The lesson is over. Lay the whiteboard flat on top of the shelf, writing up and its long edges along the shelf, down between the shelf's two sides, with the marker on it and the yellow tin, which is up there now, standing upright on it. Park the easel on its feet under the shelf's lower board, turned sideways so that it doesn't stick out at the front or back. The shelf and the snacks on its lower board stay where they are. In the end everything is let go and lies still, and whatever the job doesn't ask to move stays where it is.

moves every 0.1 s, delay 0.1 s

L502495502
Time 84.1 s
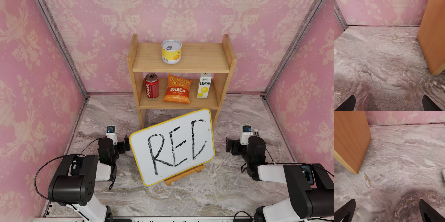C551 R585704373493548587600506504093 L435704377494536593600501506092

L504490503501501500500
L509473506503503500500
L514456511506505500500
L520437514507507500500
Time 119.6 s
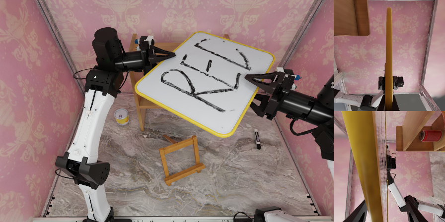C551 R548583340418503557503600500046 L504581371599499517499400500009

R501496498501501500464
R500497498501500500484
R500498498501500500495
R500498499500500500495
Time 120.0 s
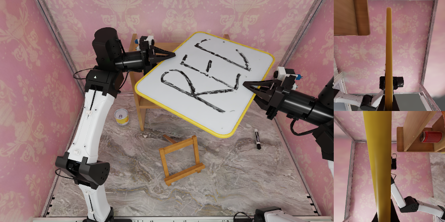C551 R548582340419502558503600501006 L504581371599499517499400500009

R500498499500500500495
R500498498
hold
hold
hold
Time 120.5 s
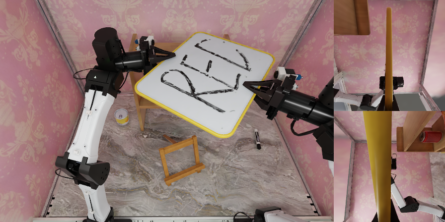C551 R548582340419502558503600500006 L504581371599499517499400501009

L500500501501500500540
L500500501501500500540
R500498500 L500500501501500500530
R500491500505500501495 L500503501
R500491500506500501495 L500503501
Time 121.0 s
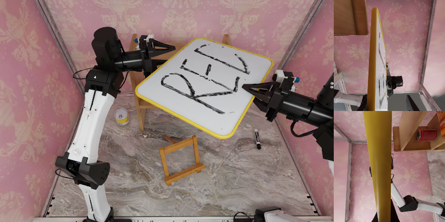C551 R548584340419506558504600496006 L504580371599498517498400499049

R500491500506500501495 L500504501
R500491500505500501495 L500504501
R500493500505500501495 L500503501
R500495500503500501495 L495504501
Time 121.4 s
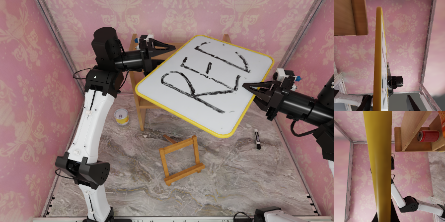C551 R548583340419504558504600498006 L504580371599498517498400499049

R500497500 L490504500
R500499498 L476504497
L466502492
L473500490
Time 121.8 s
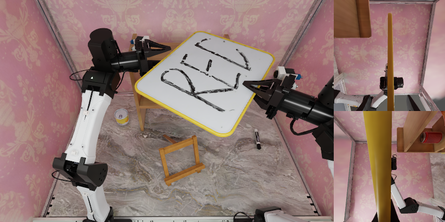C551 R548582340419502559503600501006 L499582372598499520498400501049

L473498487502503500500
L471500486502503500500
L468504488500503501500
R499501502 L462505488503499501540
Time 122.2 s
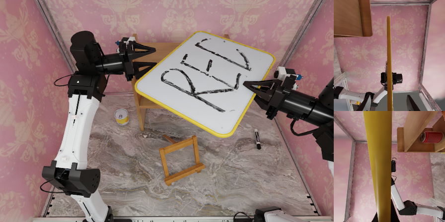C551 R548582340419502559503600501006 L488582370598498521498400499049

R498502505500501499495 L463506485506497502540
R498502505 L471507485505498503523
R496502510500503500495 L472508483510494505500
R495502514501505500495 L471514484513491506500
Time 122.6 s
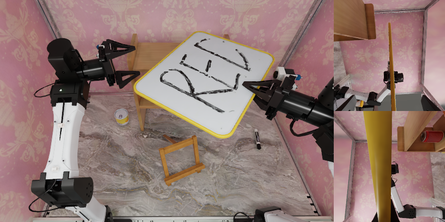C551 R547582340419502558503600501006 L475583367596498527500400494090

R496503515501505500495 L478518489509492505500
R495502520501508500495 L478523494510490507500
R493501525502510500495 L478529500511488508500
R489500530503513501495 L476542508510485509500
